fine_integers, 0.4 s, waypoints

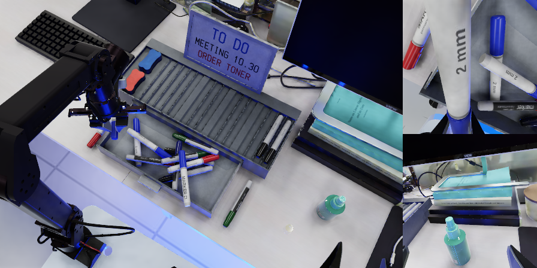R 241 -256 164, 98 19 -8, 18 -97 -17, 88. L 259 344 103, -8 -3 -100, 53 -85 -2, 15. Camera 25 -26 867, 38 21 -90, 48 -88 0
24071,-25560,16445,-21369,-233,-19482,8760,25856,34387,10306,30100,8578,-1372,1460

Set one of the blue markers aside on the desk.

24071,-25560,16452,-21356,-232,-19492,8760,24850,42790,9355,31143,1172,-3559,0
